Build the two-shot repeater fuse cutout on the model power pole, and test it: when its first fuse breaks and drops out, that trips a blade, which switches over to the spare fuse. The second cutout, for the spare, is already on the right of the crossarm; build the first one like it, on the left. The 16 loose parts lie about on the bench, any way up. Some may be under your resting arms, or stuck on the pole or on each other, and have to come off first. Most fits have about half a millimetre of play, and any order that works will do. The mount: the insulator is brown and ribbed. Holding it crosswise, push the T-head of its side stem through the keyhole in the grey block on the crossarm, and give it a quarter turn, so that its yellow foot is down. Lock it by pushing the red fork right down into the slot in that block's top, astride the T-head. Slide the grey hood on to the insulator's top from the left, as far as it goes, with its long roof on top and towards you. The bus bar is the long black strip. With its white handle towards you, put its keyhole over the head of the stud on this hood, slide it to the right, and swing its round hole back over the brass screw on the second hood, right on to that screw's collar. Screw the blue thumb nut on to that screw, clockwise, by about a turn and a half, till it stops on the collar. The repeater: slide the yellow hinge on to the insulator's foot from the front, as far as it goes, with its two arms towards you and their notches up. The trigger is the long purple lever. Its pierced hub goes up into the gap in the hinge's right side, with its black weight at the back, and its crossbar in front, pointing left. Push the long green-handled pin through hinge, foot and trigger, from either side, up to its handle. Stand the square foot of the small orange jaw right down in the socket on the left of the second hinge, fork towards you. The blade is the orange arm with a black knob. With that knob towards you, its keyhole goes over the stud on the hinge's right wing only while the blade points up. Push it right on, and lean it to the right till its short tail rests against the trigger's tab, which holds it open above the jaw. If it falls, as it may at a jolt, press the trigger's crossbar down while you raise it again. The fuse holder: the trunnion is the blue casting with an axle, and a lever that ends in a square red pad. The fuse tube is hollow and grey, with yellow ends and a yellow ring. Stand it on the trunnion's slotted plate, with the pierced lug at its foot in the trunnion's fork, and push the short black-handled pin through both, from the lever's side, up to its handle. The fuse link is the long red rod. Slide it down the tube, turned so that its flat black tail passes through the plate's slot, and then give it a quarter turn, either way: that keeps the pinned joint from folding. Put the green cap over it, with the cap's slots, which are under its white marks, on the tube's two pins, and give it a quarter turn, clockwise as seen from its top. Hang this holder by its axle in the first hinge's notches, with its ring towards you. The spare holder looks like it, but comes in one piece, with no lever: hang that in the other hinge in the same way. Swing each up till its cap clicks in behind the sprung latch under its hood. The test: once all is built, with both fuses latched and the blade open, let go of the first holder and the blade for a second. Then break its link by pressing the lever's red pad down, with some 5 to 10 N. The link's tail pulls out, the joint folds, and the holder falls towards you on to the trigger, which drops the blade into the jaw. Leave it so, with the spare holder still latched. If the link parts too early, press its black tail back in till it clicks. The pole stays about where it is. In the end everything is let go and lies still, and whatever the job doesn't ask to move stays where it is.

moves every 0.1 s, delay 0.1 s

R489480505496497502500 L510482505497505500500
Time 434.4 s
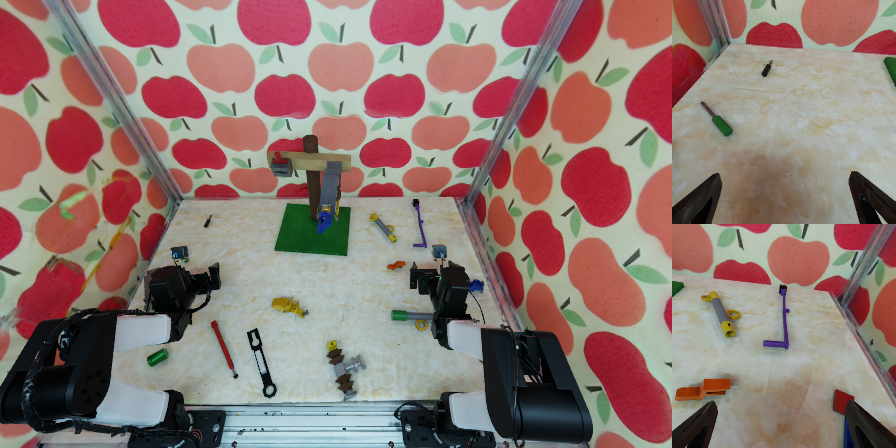C549 R566677359509536593599485496096 L395682360488544589599498514096

R479461510492493504500 L520463510494509501500
R472440505490491505500 L526443508493512501500
R470435494488490507500 L531435501492514501500
R472455471481491507500 L529450482487514501500
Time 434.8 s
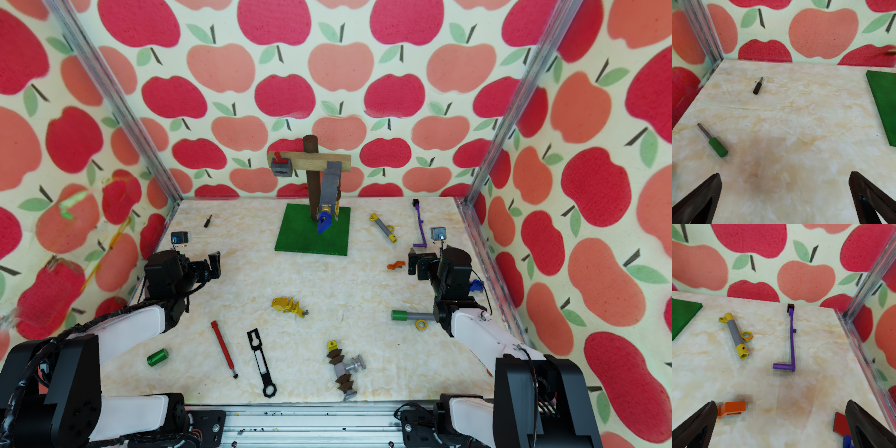C549 R560655363502536593599487502096 L401663364494543590600499507096

R473470458477491507500 L528464469483514501500
R476477447476492506500 L527470459482513501500
R479475441478493505500 L526468454483513501500
R482475435481493505500 L524467448485512501500
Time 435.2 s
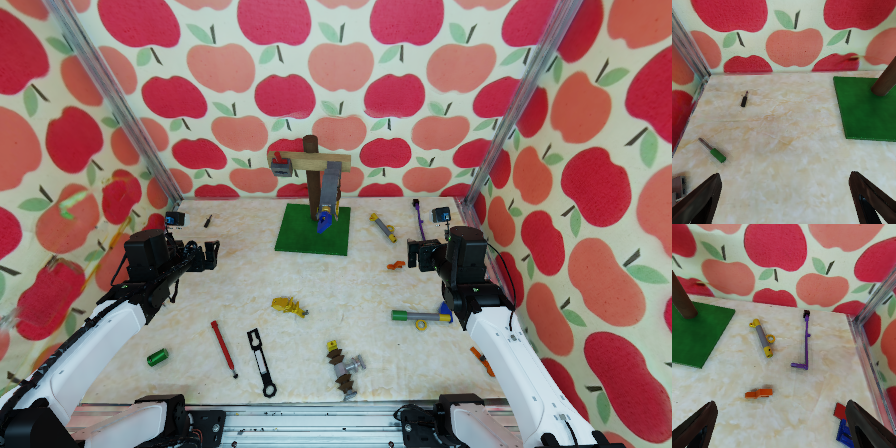C549 R553640352493549587599492512096 L408647356504552585600500495096

R485477431482494505500 L521468444487512501500
R488484435484495505500 L518476445488511501500
R490490441485495504500 L515482449489510501500
R492495448486496503500 L513487456490508501500
